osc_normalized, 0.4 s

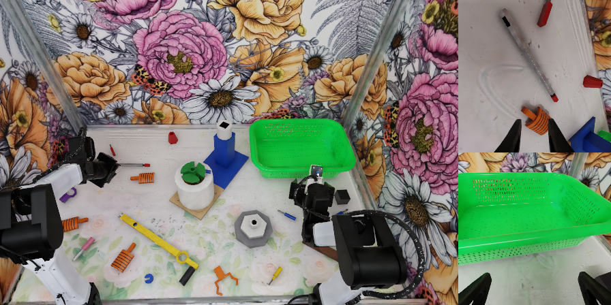R 385 -339 86, 91 -22 -35, -22 -97 6, 92. L 459 342 81, 61 -15 -78, 63 -49 60, 28. Camera -145 -50 876, 65 -1 -76, -2 -100 0

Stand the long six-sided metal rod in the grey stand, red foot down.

[0.000, 0.000, 0.000, 0.000, 0.000, 0.000, -1.00, 0.088, 0.016, 0.009, -0.271, 0.249, 0.226, 0.39]
